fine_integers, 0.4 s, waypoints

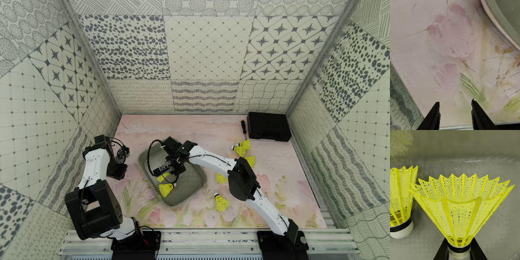R 304 185 52, 6 39 -92, 82 50 27, 24. L 249 420 108, 8 6 -100, -25 -96 -8, 37. Camera -106 62 878, 63 0 -77, 0 -100 0
30382,18517,5230,-13871,-26057,-5785,2383,24850,41983,10817,-30411,3951,-1027,3724

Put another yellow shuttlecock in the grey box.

30359,18541,2670,-13795,-26151,-5652,1912,24826,41922,10833,-30399,3955,-992,3786
